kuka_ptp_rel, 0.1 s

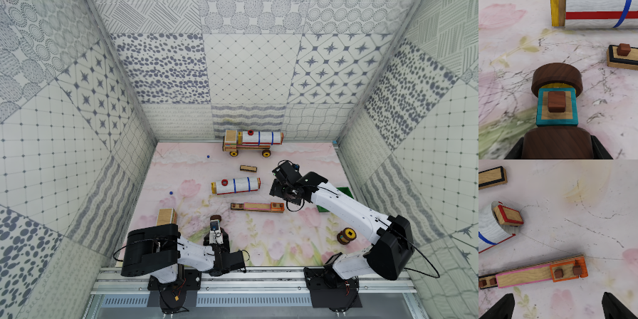R joints 37 84 71 -55 14 54, 293 -133 162, 43 3 -90, -30 -94 -18, 76. L joints -80 88 22 -20 -62 -84, 173 153 28, 85 11 -51, 12 -99 0, 51. Camera -112 59 894, 63 -1 -78, -1 -100 0

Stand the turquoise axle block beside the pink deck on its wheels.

R: GRIP(76.2)
L: PTP_REL {A1 0.02, A2 0.04, A3 -0.06, A4 0.13, A5 0.00, A6 0.06}
L: GRIP(10.9)
